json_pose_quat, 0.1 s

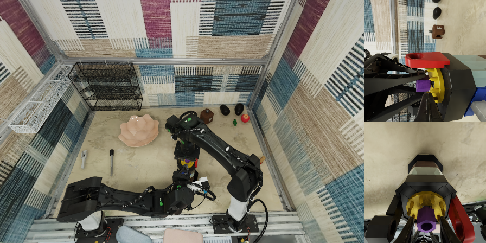R 226 -97 199, -1 -1 -100, -23 -97 1, 34. L 196 -86 186, 95 -25 -17, -18 -1 -98, 0. Camera -132 -73 893, 64 -1 -77, -3 -100 -1
{"right": {"position": [0.226, -0.097, 0.199], "rotation": [0.004, 0.993, -0.115, -0.006], "gripper": 0.034}, "left": {"position": [0.196, -0.086, 0.186], "rotation": [0.379, -0.482, 0.594, -0.520], "gripper": 0.000}}

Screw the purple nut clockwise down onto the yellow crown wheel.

{"right": {"position": [0.228, -0.096, 0.200], "rotation": [-0.001, 0.993, -0.117, -0.002]}, "left": {"position": [0.196, -0.086, 0.180], "rotation": [0.382, -0.477, 0.604, -0.512]}}
